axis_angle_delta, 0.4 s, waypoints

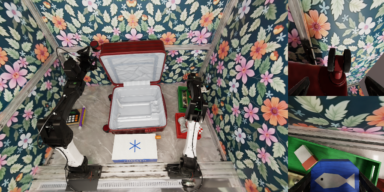R 502 -500 89, 7 -49 -87, -99 -11 -1, 72. L 557 243 479, 95 -25 21, -20 6 98, 91. Camera -135 -72 897, 64 0 -77, -2 -100 -2

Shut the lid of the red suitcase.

right position: -0.2 0.0 -0.5; rotation: 0.20 0.95 0.22 0.7; gripper: 3.1
left position: 0.0 0.0 0.0; rotation: -0.68 -0.09 -0.73 0.3; gripper: 9.2
